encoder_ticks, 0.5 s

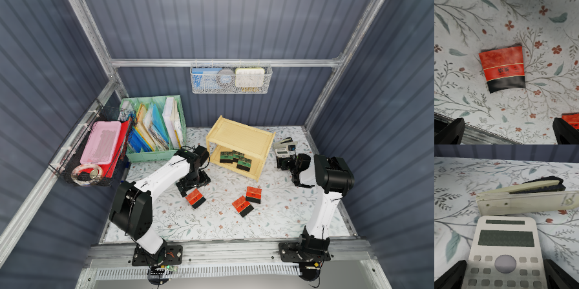R joints -10 123 45 50 -13 -9, 482 -352 18, 89 7 -44, 9 -100 2, 78. L joints -31 95 73 -70 0 -61, 243 155 121, -1 0 -100, 50 -86 0, 87. Camera -122 59 881, 64 -1 -77, -2 -100 0
1930,3447,2562,2615,1897,1944,78,1693,3124,2881,1252,2043,1358,87

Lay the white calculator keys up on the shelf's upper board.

1930,3271,2550,2411,1903,1948,67,1693,3124,2881,1252,2043,1358,88
